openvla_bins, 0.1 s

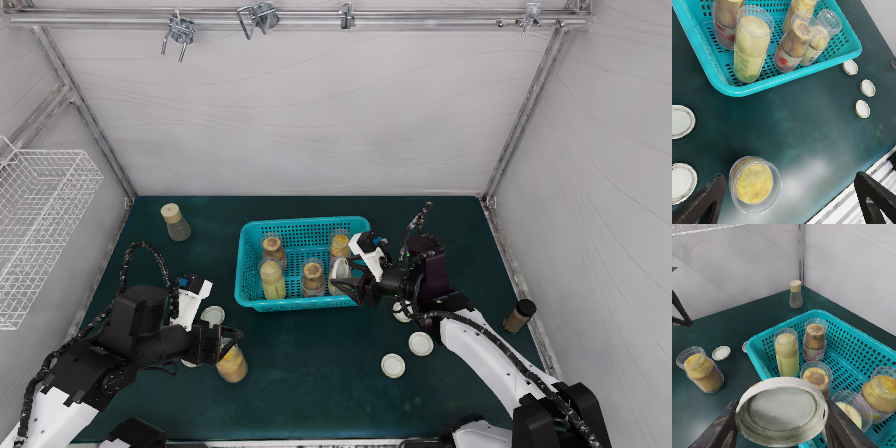R 14 98 774, -87 -13 47, 44 -61 66, 58. L -225 206 731, 52 4 85, 85 6 -52, 88. Camera 895, 1 -65 -76

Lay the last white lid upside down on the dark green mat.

138 128 134 122 136 125 117 126 132 129 131 123 136 239
